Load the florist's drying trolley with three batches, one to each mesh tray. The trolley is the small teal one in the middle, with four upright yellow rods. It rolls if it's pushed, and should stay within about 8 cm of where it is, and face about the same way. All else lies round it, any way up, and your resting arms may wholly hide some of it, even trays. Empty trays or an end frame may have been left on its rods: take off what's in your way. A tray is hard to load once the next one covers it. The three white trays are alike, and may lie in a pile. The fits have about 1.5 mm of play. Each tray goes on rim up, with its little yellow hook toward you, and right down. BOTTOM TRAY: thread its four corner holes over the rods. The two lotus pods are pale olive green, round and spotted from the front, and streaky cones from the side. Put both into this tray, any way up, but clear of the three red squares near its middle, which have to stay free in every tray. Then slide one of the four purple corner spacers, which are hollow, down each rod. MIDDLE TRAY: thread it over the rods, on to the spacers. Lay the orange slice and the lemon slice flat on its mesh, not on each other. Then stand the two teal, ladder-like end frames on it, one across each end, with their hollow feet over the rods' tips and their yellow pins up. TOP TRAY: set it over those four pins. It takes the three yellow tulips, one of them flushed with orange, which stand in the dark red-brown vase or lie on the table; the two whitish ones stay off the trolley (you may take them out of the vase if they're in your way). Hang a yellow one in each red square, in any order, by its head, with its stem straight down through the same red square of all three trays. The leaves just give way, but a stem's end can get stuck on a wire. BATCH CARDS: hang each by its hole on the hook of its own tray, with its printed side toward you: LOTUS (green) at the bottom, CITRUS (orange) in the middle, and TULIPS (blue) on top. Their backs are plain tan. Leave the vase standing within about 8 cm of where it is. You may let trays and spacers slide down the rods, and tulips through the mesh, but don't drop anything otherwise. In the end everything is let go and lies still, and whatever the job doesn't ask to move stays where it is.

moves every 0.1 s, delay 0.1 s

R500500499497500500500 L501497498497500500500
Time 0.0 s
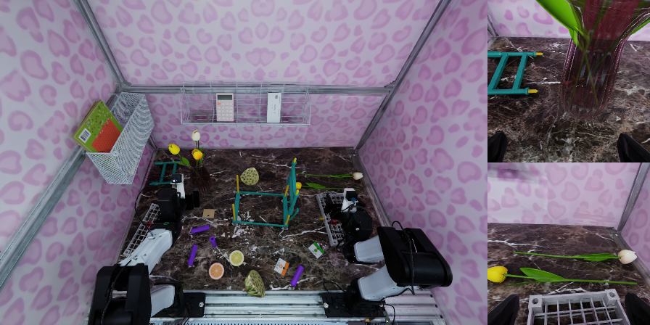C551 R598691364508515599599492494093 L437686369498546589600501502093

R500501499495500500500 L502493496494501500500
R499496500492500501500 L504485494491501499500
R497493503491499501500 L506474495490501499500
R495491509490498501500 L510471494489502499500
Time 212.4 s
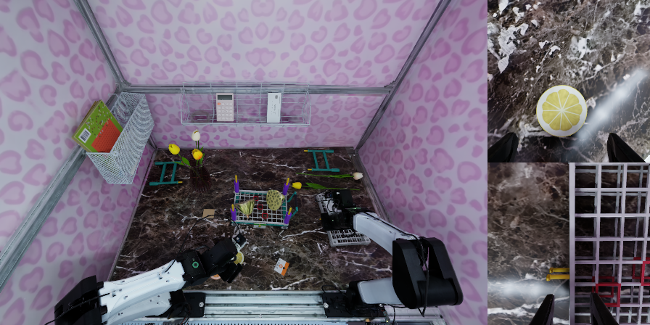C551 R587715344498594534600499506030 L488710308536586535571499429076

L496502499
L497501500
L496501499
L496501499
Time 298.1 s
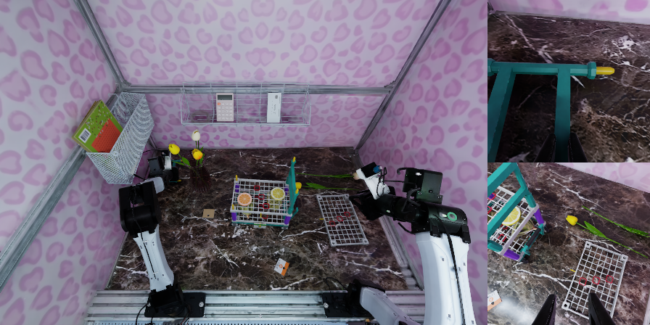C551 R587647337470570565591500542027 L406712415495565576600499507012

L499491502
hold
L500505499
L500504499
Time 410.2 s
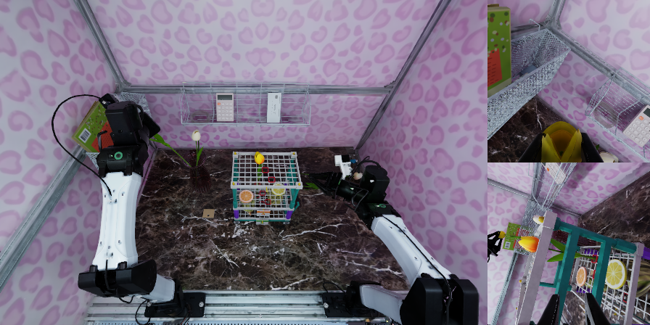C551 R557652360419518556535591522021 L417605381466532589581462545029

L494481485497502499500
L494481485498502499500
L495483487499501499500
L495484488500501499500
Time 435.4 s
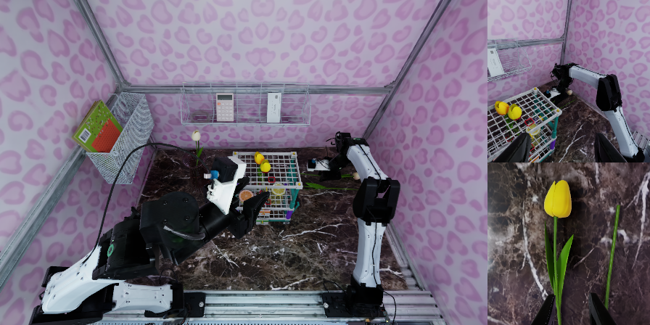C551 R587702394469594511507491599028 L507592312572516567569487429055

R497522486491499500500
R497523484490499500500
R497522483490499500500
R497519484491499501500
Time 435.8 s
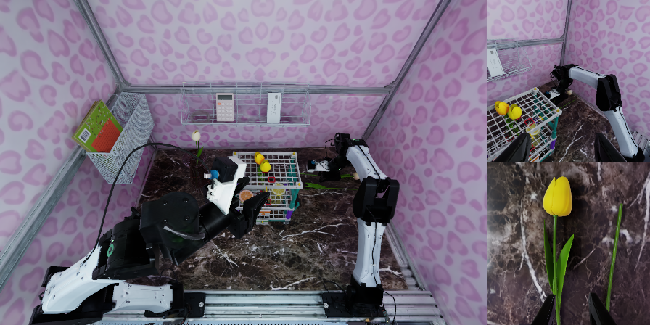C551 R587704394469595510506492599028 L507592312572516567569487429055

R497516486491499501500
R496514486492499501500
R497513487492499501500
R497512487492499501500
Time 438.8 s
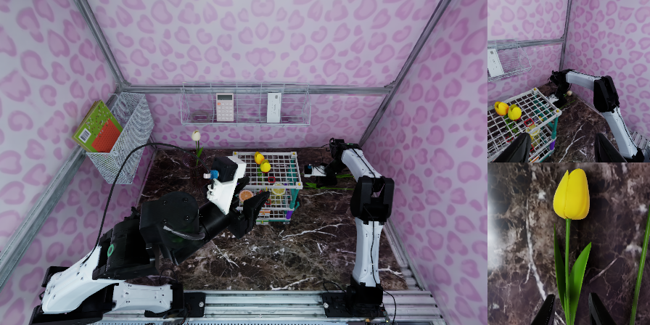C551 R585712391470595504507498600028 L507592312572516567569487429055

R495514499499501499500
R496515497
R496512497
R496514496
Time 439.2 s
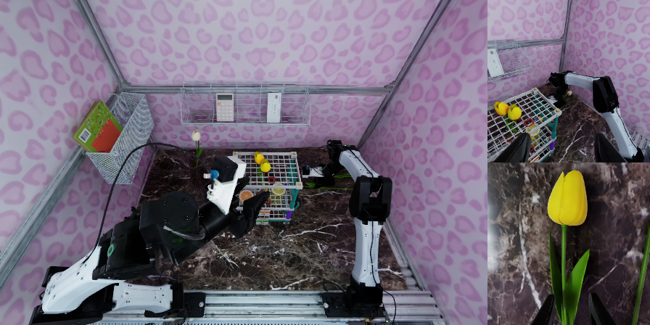C551 R584714392471596505508498600028 L507592312572516567569487429055

R497514496
R497513496
R497513495498499500500
R497512495
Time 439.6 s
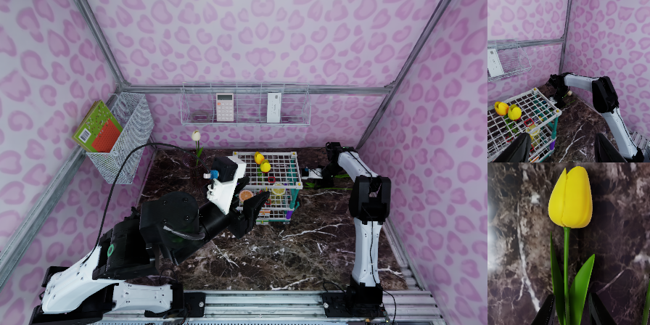C551 R584716391472596504509498600028 L507592312572516567569487429055

R498510495
R498510495
R498509496
R498508496
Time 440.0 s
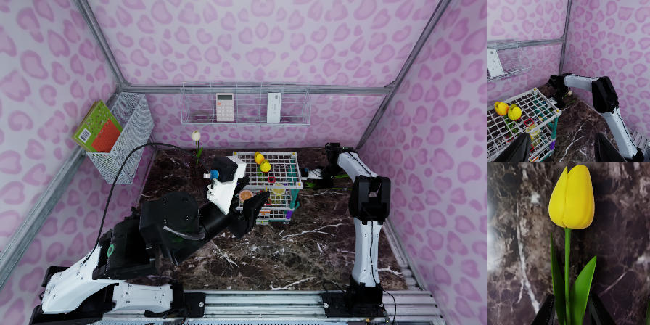C551 R584717391472596504508498600028 L507592312572516567569487429055

R498508496
R498508496
R498506497
R499503498
hold
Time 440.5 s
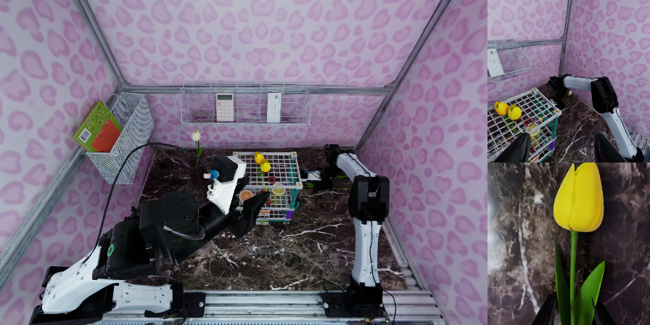C551 R583719390471596503508500600028 L507592312572516567569487429055

hold
hold
hold
R500499500500500500476
R500499500500500500476
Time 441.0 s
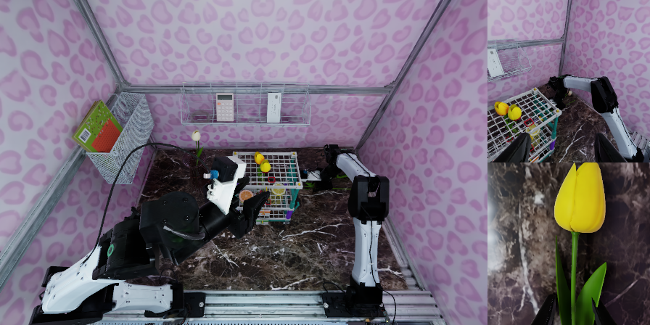C551 R583719390471596502508500600022 L507592312572516567569487429055

R500499500500500500489
hold
hold
hold
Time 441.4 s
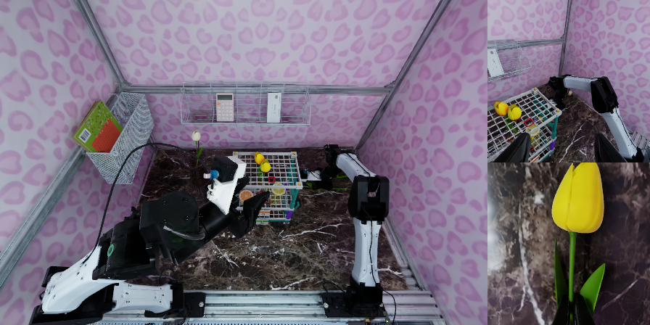C551 R583719390471596502508500600004 L507592312572516567569487429055

R500494498499500500500
R500488495498500500500
R500478493497500500500
R500467494
R500461501501500500500
R501459505504500500500
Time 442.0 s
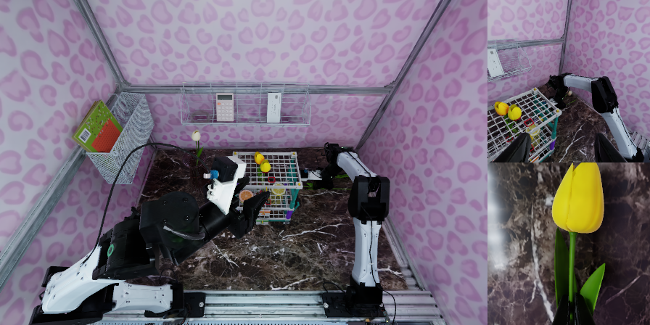C551 R583716389471596499508503600004 L507592312572516567569487429055

R501467504504500500500
R501476502
R501481500
R501482501
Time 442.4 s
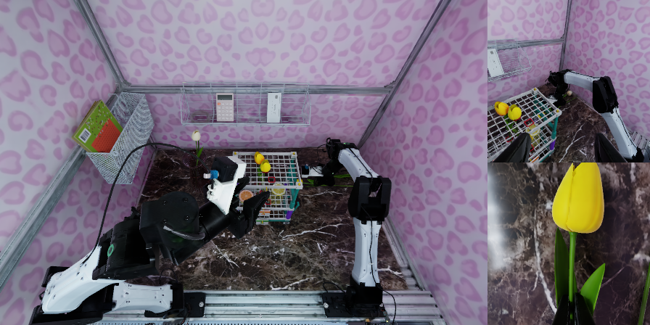C551 R583711389471596500508503600004 L507592312572516567569487429055

R501482503503500500500
R501482503504500500500
R501483503504500500500
R501487502
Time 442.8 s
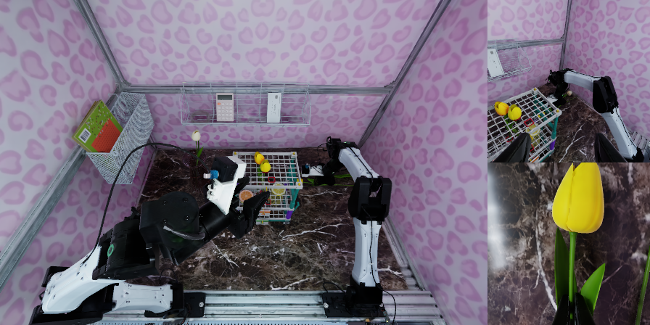C551 R583709390471596501508502600004 L507592312572516567569487429055

R500492501
R500498500
hold
hold
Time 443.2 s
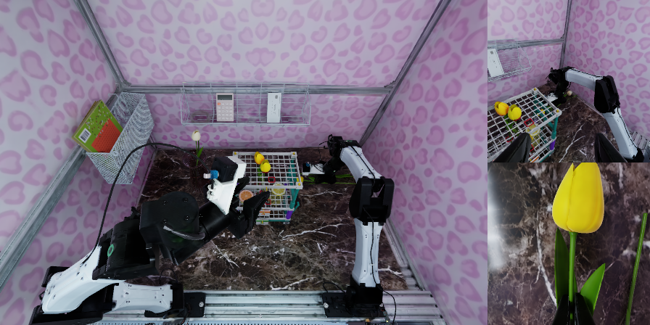C551 R583706390471596503508500600004 L507592312572516567569487429055

R499491503504503502500 L500500500
R498480506508506505500 L499499500
R496466506513509509500 L499500500
R494456507516511512500 L499500500
R495465508514510511500
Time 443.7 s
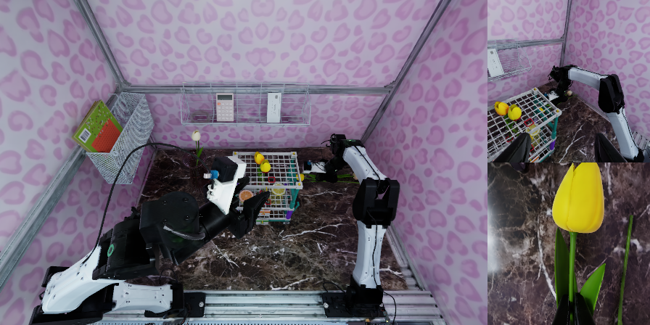C551 R583700390469595510511493599004 L507592312572516567569487429055

R495466506514510512500
R494469501513509513500
R494475498510508512500
R494467498513508513500
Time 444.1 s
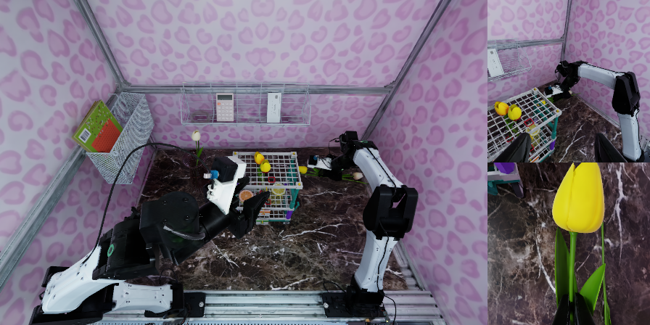C551 R582688388463590525520482596004 L507592312572516567569487429055

R494463497515508514500
R494469495513507513500
R494466493514507513500
R493466491515506514500
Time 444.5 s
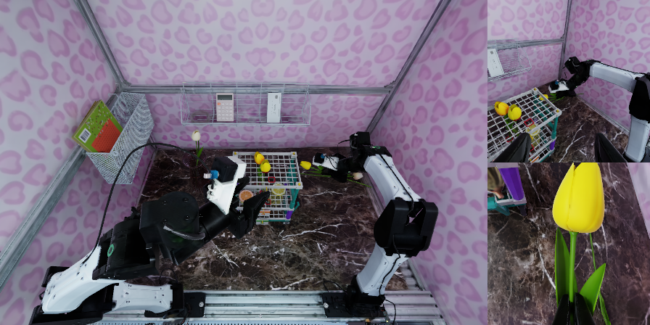C551 R581677383458582539529472592004 L507592312572516567569487429055

R493472491512505513500
R492469489513505514500
R491469487515504515500
R491475486513503514500
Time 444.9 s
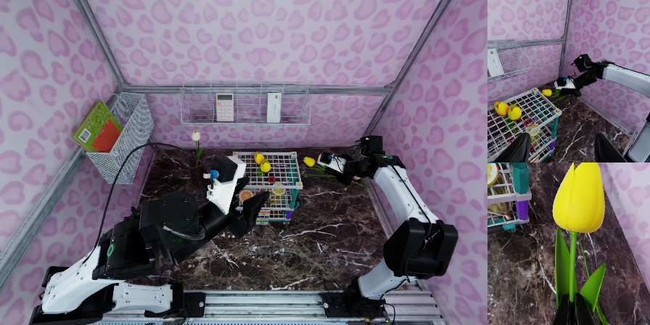C551 R580667377453572550536464586004 L507592312572516567569487429055

R490471485514501515500
R488468486515500516500
R488474487512499515500
R486471485513497515500
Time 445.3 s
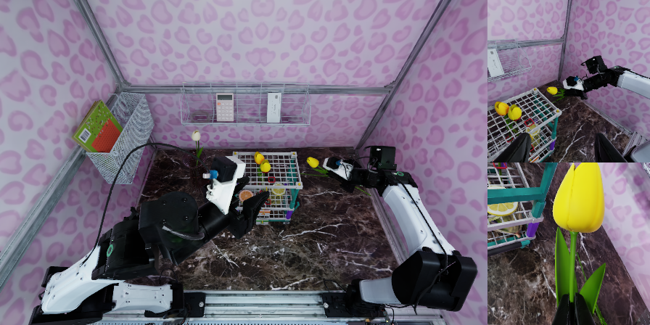C551 R577659368447560560542458580004 L506592312572516567569487429055

R485468485514496515500
R486474487512496514500
R485471484512494514500
R485470481513493514500
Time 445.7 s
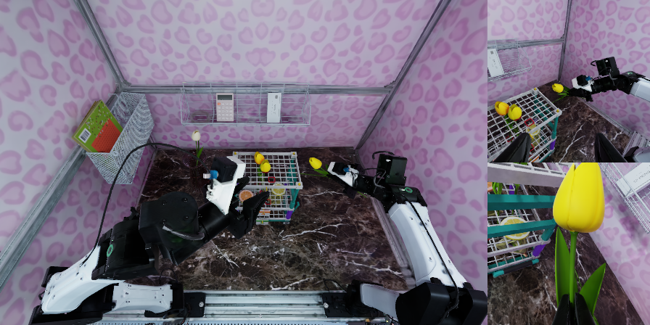C551 R573650361439546565545453576004 L506592312572516567569487429055

R487475483511493513500
R485475478512492512500
R484475476512490512500
R486480478510491511500
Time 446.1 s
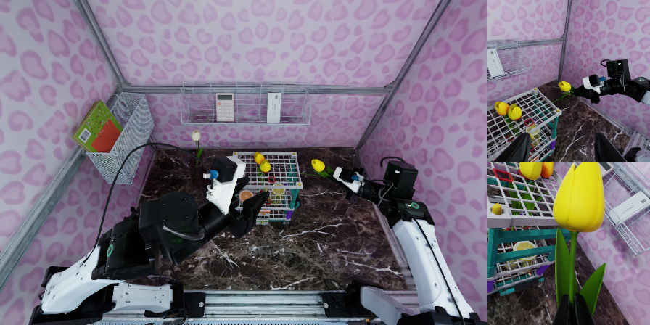C551 R569642353431532565546449573004 L506592312572516567569487429055

R487480475511490510500
R486481472511489510500
R488486477508491509500
R486485476507491509500
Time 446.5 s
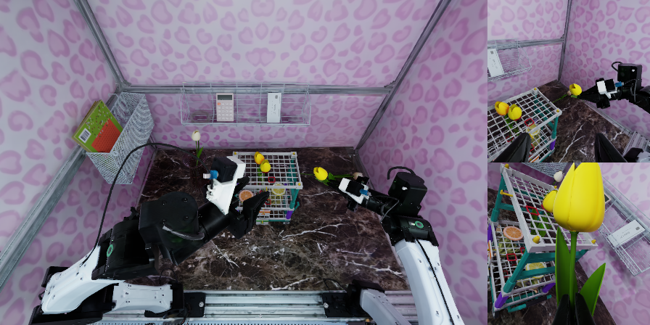C551 R565637343424519562544445571004 L506592312572516567569487429055

R484486477505491509500
R477486482501491511500
R471483488497491512500
R465480496492491513500
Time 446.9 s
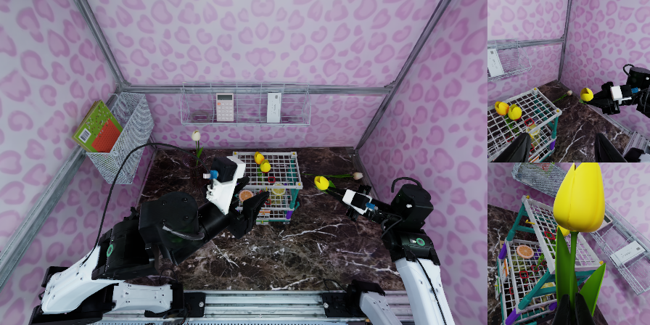C551 R559632334418509556542444571004 L506592312572516567569487429055

R465479504489492513500
R474482510490496511500
R474477510491498511500
R471474507492497512500
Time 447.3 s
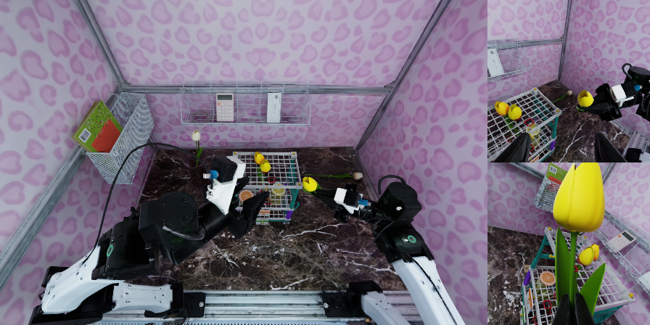C551 R547628330410506544537457582004 L506592312572516567569487429055

R472474505493497511500
R472471504493497512500
R470470502492497512500
R473473502493497511500
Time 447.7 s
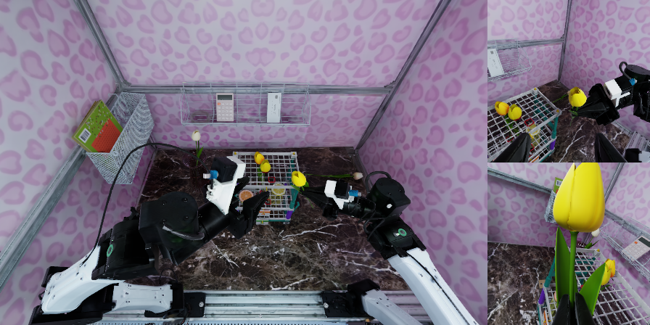C551 R537624329407503536533469589004 L506592312572516567569487429055

R475475501494497510500 L504499503
R479477502495498510500 L507499505500500499500
R479478500496498509500 L509499507
R482479501497498508500 L509498506501501498500
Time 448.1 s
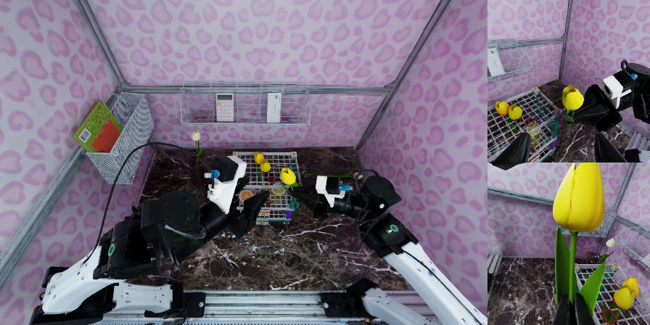C551 R529620326404500529528479594004 L507592313572517568570487429055

R488481504498500507500 L508496504501501497500
R490484505499500506500 L507496504
R490486504500500506500 L507498505
R489486503501500505500 L508499506
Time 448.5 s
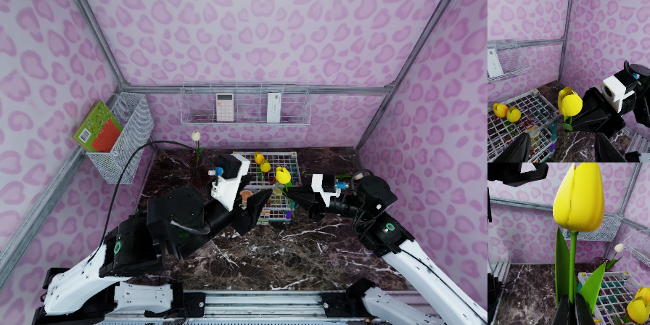C551 R525617324403498526525483595004 L508592314572516568569486429055

R490486502501500505500 L508500506501500500500
R490485503501500505500 L509500505
R490486503501499505500 L508500506
R491487504501500505500 L506498505
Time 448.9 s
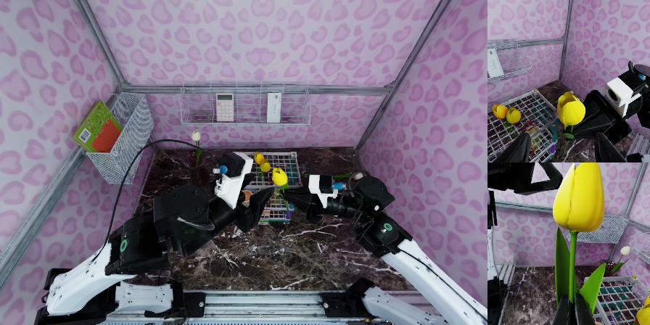C551 R523616322403497523523485596004 L510593315572517568570487429055

R493488505501501505500 L505497504
R495488506502501505500 L505498502
R497488507502502505500 L505498502
R497489508502502504500 L504498502
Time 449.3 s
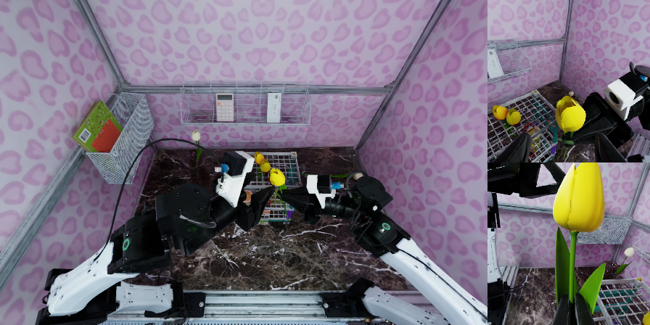C551 R521616321402497522522486597004 L510593316572516568570487429055

R497490508502502504500 L504499502
R497490508502502504500 L504499502
R497490506502501504500 L503500501
R499491503503501503500
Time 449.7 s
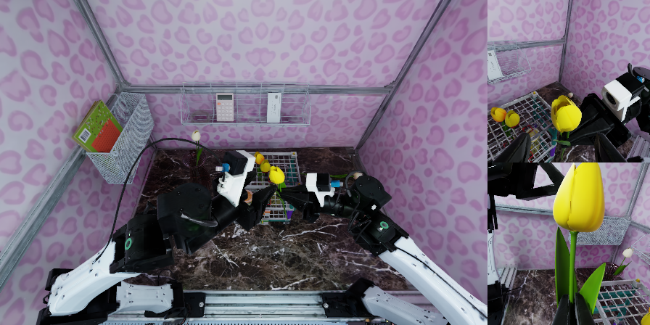C551 R521616323403496523523487596004 L511593316572515568569487429055

R500492501503500502500
R500495500
hold
hold
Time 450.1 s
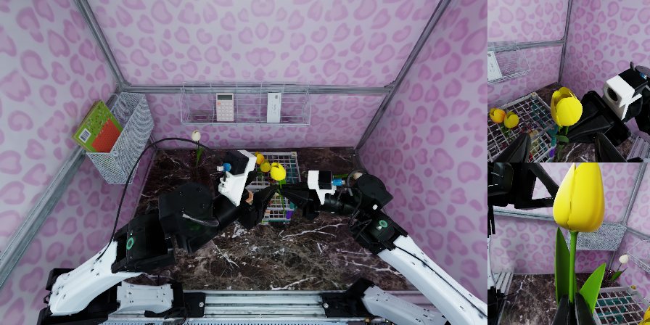C551 R521613323403493523524484596004 L511593317572515568569487429055

R499503500
R500503500
R500503499
R500503499
R500503499
R500503499
R500503499
R500503499
R500502499
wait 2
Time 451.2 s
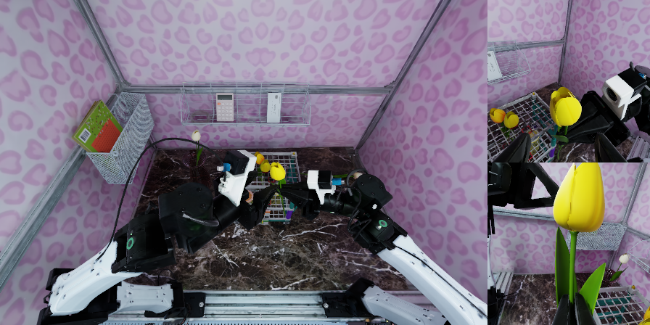C551 R521613323403493523524485596004 L511593317572515568569487429055

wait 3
L504499503499500499500
L508498505499500498500
L513498509499501497500
L517497511500501496500
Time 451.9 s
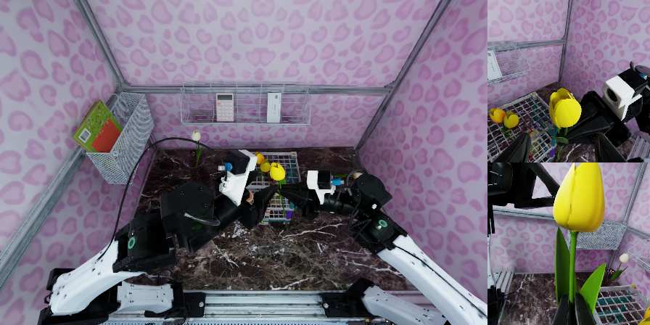C551 R521613323403493523524485596004 L512593317572516568570487429055

L514495509500501495500
L512495507500501495500
L511497507500501496500
L511499508
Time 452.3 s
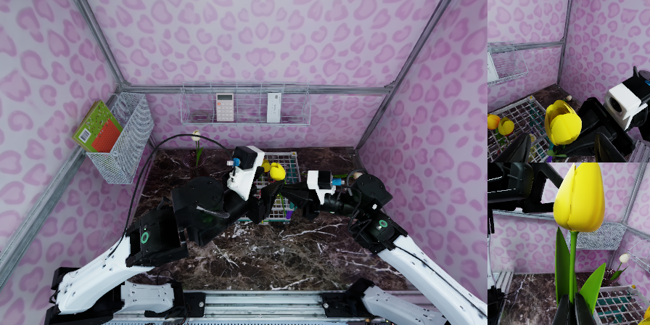C551 R521613323403493523524485596004 L515593320572514568569486429055

L510500506
L509500506
L509500506499500499500
L508499506
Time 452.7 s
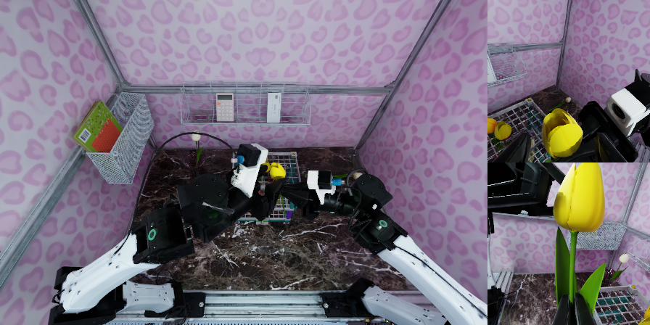C551 R521613323403493523524485596004 L517593322572514568569485429055

L508500506
L506497506
L503494505
L502493503
